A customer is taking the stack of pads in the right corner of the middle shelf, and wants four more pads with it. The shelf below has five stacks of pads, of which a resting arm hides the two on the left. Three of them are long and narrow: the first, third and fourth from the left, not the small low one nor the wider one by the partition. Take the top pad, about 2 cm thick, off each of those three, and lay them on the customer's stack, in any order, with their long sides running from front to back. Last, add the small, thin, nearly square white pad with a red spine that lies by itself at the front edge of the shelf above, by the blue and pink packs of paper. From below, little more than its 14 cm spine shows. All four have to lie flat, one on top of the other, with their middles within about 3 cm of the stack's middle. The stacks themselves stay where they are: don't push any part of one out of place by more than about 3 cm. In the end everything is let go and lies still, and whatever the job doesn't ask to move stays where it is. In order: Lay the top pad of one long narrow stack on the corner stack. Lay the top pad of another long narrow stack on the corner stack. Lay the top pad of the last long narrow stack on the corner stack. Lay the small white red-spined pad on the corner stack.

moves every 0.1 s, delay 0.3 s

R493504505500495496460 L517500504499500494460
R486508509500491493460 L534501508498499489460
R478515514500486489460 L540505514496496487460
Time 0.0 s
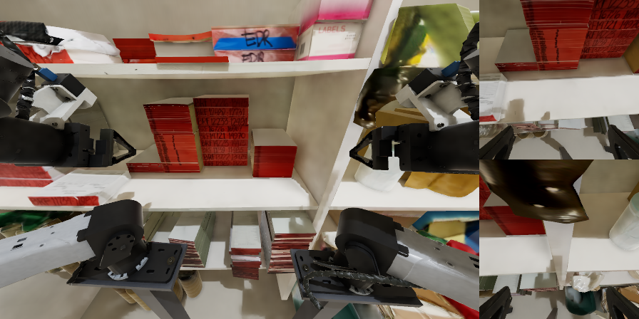C530 R567527310502553585600501497093 L431529315508555583600497493094

R474518516501484486466 L540506520495496487466
R468521519502486484475 L536507526495499487475
R466521520503488483491 L530508528495500487491
R458525520503490482500 L519510531496499486500
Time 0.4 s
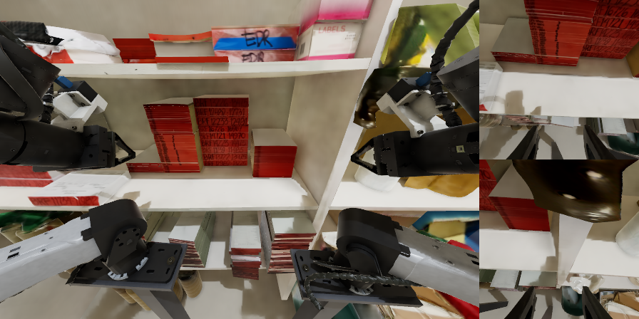C530 R563531312497555583600495508038 L436532316503559581599490504038

R450528519503491482500 L509510533496497486500
R446533513504493481500 L504510536499502485500
R454536509506500485500 L511509538501513485500
R459534503507501488500 L496513535502509483500
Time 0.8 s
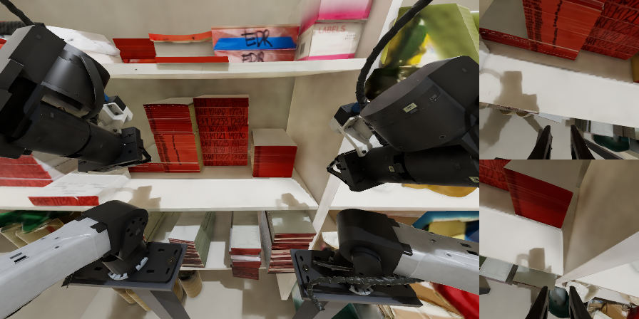C530 R551541317493559580593475526022 L439538323497569573596481522021

R459534499508499489500 L484515532503506483500
R462534495508497489500 L477519523505505483500
R467535494508497490500 L474522515508505483500
R471534492508496491500 L470525503511502484500
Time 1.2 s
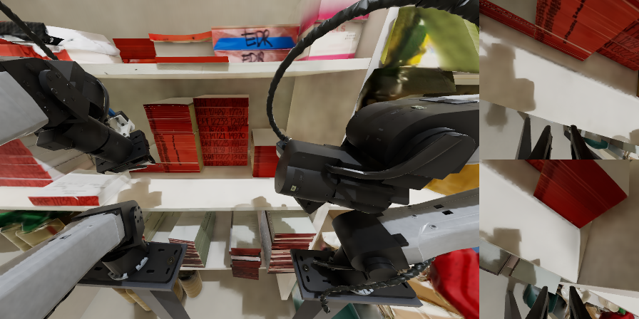C530 R537554319502562578582454534022 L437545330504575566591470530021

R473533491508495490500 L467527496513500486500
R474534490508494489500 L468529489515498487500
R474535490508494488500 L469530485516497488500
R472537488508493488500 L472531483516496490500
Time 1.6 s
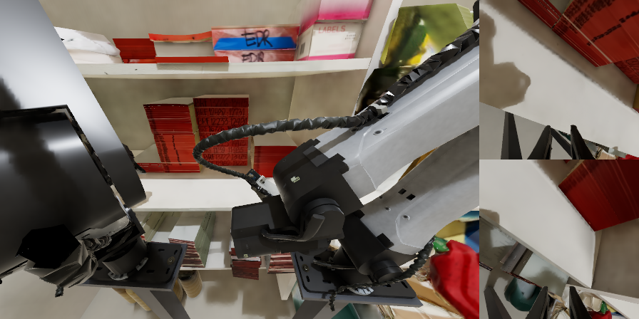C530 R526567316510559580568437538022 L425556333515576563578451540021

R473539487509492487500 L475531482515496491500
R478543487509491486500 L477530482515495493500
R482547487510490484500 L478530482515494492500
R487550488510490482500 L476530483515493493500
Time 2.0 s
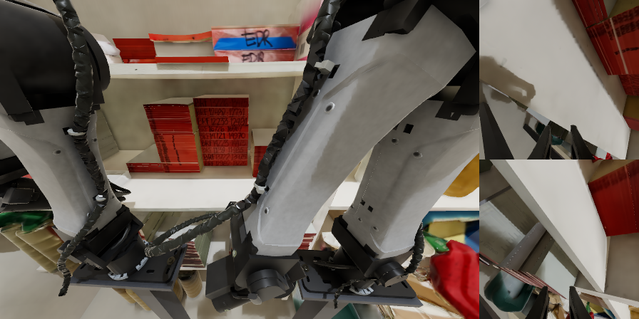C530 R518583311516552584550422539022 L412572325525567570556431546021

R490551488510489481500 L475532483515491493500
R494547491510489482500 L478536486515490492500
R498542493510489483500 L481539489515489490500
R501534495509490485500 L486538498515489490500
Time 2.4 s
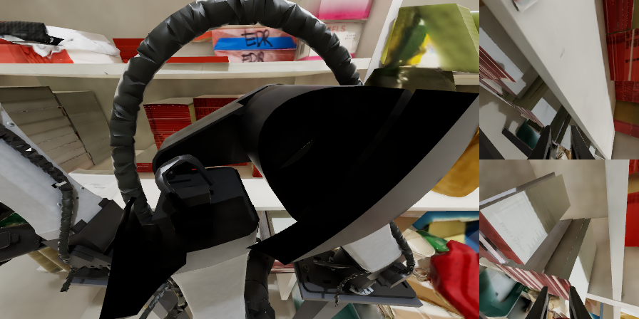C530 R511602306517545588531413538022 L406585318528554579538418543021

R502528497509491486500 L489537505515489489500
R503519499508492487500 L493530512514490489500
R505512502508493487500 L494525516513491489500
R508501505507494488500 L496515516511492491500
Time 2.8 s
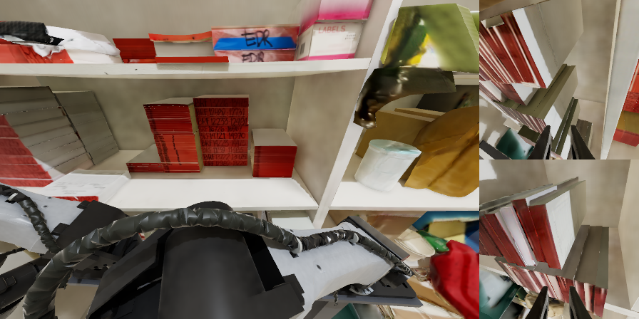C530 R507620301514539591517409537022 L401601314526541587522409536021

R508493506507495489500 L497510516509493491500
R509489507507496490500 L499501512507494493500
R509489506507496490500 L499496509506495493500
R509489506507496490500 L500493506505495494500
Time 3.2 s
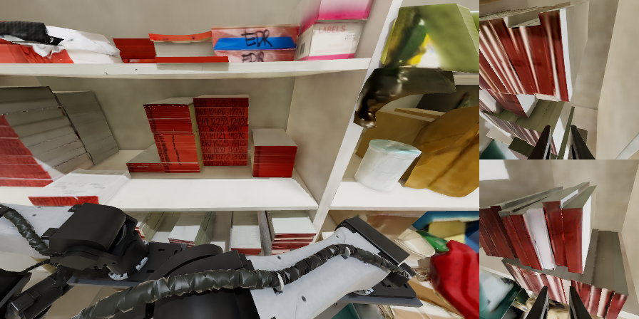C530 R506627300512538592513408536022 L400612317524531592512405529021

R510488507507496490500 L501493505504496494500
R509489506506497491500 L502493504504497494500
R507491505504498493500 L502493504503497494500
R505493503503499495500 L503493504503498494500
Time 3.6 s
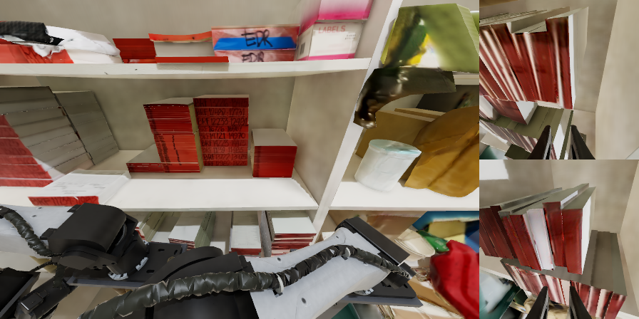C530 R506627300511536592511407535022 L399614319522529593511404527021

R504496502502499497500 L503494503502499495500
R502498501 L503495502502499496500
L502497501501500497500
L502499500
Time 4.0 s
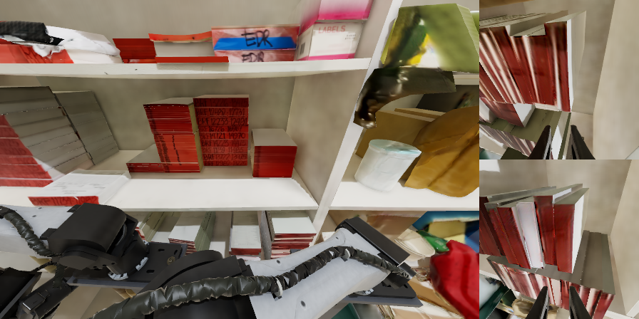C530 R508625301511532594504405532022 L399613319520527594509404526021

hold
hold
hold
hold
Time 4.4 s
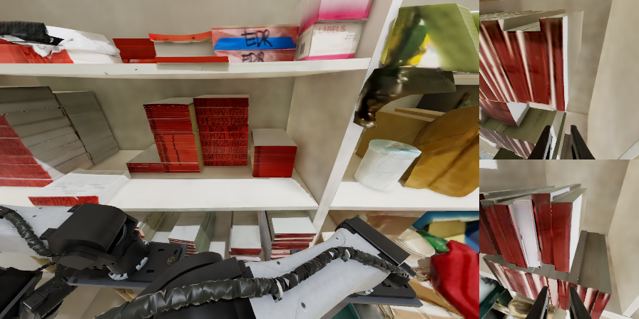C530 R508624301511531594503405531022 L400612320520525595505403524021

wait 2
R505506506498500504486 L505507505496500505487
R511512513497499508486 L510513510493500510487
R519512520497499508493 L515511513492500509494
R520512522497499508500 L507508511493500509500
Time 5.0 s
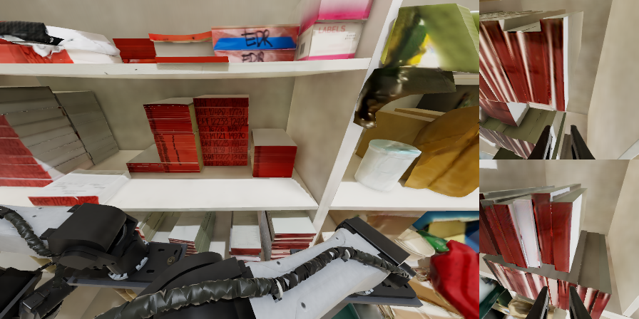C530 R509624301511531594503405531018 L400612320521525595505403524018

R519511522498499506500 L495507507494498511500
R519511522498498505500 L491506507495497511500
R512508524499498503500 L493502514497497508500
R506506525500498502500 L493500521499497506500
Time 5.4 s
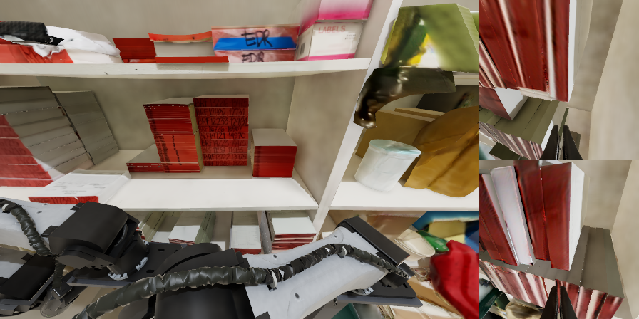C530 R517625307510532594504405531004 L410614324524530592505405530006

R498506522500499502500 L489500521500498504500
R492505517500498502500 L484500518501497504500
R490504511500497501500 L478499512501495505500
R490503506501497501500 L480497508502495505500
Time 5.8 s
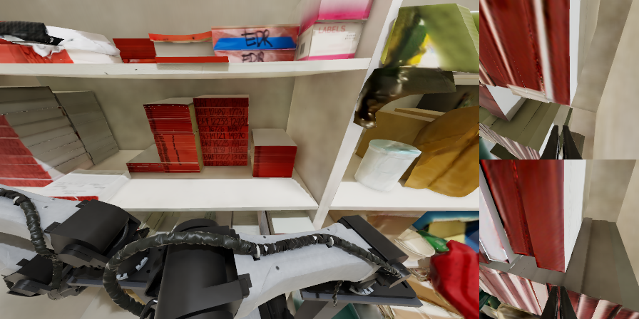C530 R525626315512532594503405532004 L415615328525534590506406534006

R490502503501497502500 L483496505502496505500
R491502502501498503500 L484495504503498506500
R493501501501499503500 L486495504503498506500
R495501501 L487495503503499506500
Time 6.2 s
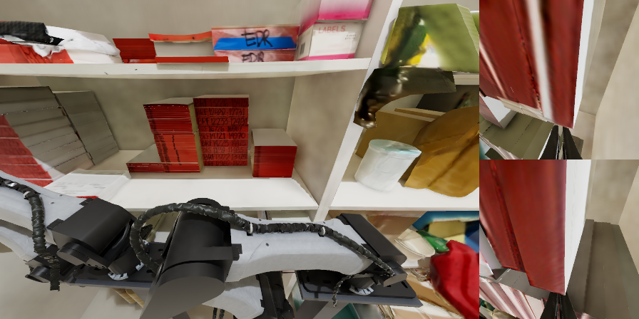C530 R525627319512532594501405532004 L414616331524535590503407536006

R496501501 L487495503503499506500
R496501501 L489495502502499506500
R497501501 L491497502501499505500
R497501501 L495498501
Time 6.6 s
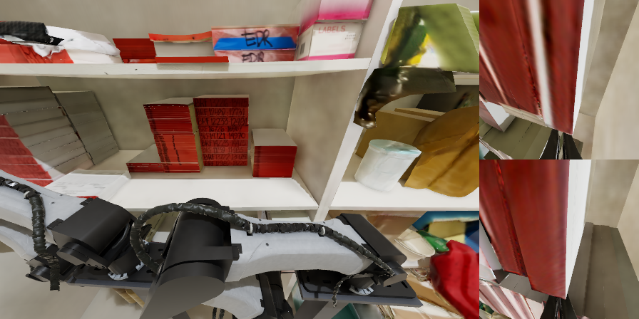C530 R524627319510532594501405532004 L413616332523535591503406535006

R498501500
hold
hold
hold
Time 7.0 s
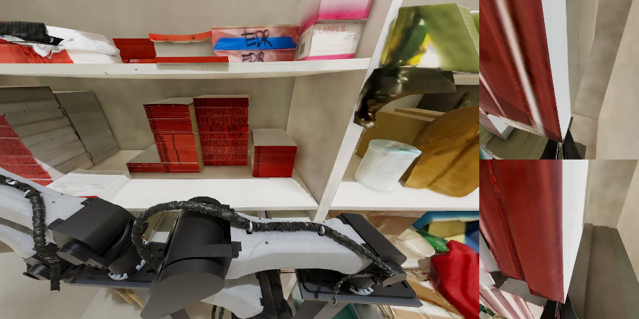C530 R524627319510531594503405531004 L410615332521535592508406534006

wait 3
R497498500500500499500 L500499499500500497500
R493496500500500498500 L500499499500500495500
R486495498500500497500 L493499498499501494500
R479494497500500496500 L487500497499501495500
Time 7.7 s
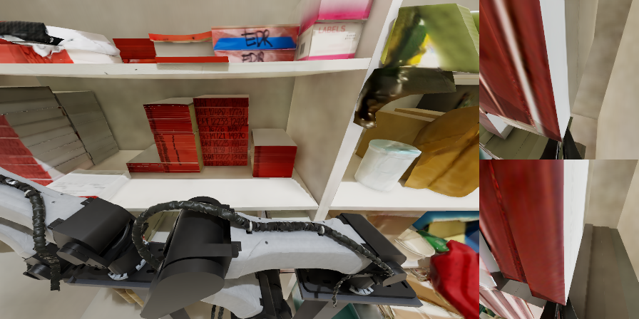C530 R523627319510531594503405531004 L410615332521535592508406534006

R472494496 L481500496498501498500
R465495495 L478502495
R462496494499500504500 L484502495
R461496494499500505500 L491502495498501499500
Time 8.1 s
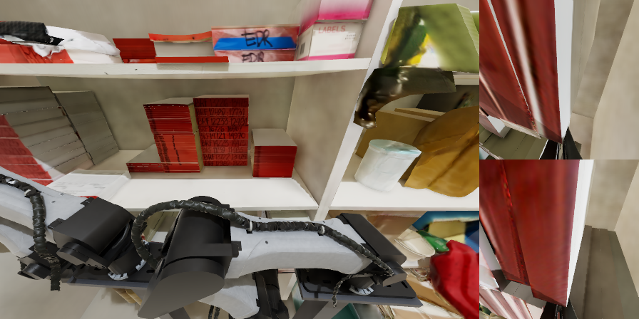C530 R522627319511530595498405531004 L408614332523534591503406534006

R470496495498501504500 L505496487498502496500
R478496496498502503500 L512492479499503493500
R492493488498503500500 L503489470501502494500
R503491481499504497500 L493488465503502497500
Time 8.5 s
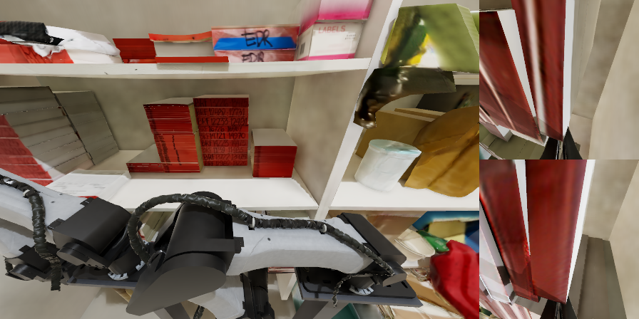C530 R514627318512529595496405530004 L403614332524534591503406534006

R493492470500502501500 L482492476506502497512
R483495463500500504500 L480495489509502495512
R470501472500496506519 L482498499511503492522
R463504485500492506519 L480498503512502491515
